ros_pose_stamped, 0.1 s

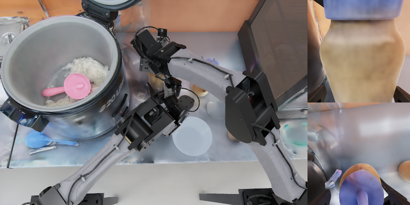R 484 25 218, 58 -7 -81, -14 -99 -2, 81. L 469 19 109, 91 42 -4, 42 -91 -1, 92. Camera 36 70 885, 40 -3 -92, -3 -100 2
right_pose: {position: {x: 0.4840, y: 0.0250, z: 0.2176}, orientation: {x: 0.949, y: -0.071, z: 0.306, w: 0.014}}
right_gripper: {position: 0.0806}
left_pose: {position: {x: 0.4690, y: 0.0188, z: 0.1087}, orientation: {x: -0.705, y: -0.149, z: -0.676, w: 0.153}}
left_gripper: {position: 0.0917}

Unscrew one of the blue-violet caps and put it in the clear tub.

right_pose: {position: {x: 0.4841, y: 0.0268, z: 0.2065}, orientation: {x: 0.952, y: -0.061, z: 0.301, w: 0.016}}
right_gripper: {position: 0.0818}
left_pose: {position: {x: 0.4766, y: 0.0179, z: 0.1077}, orientation: {x: -0.704, y: -0.141, z: -0.681, w: 0.143}}
left_gripper: {position: 0.0916}
